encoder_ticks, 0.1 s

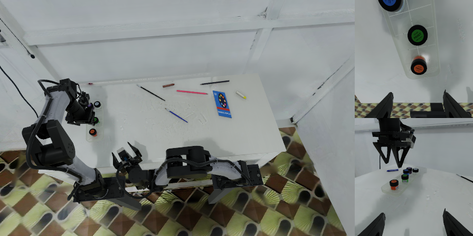R joints 89 136 67 68 59 0, 151 203 97, 86 51 -1, 51 -86 2, 75. L joints 11 96 75 -70 -1 17, 290 371 114, -1 2 -100, -10 -99 -2, 63. Camera -180 -37 959, 48 -2 -88, -8 -100 -2
3061,3598,2805,2826,2720,2045,75,2174,3144,2903,1256,2039,2240,63

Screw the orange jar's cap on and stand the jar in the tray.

done
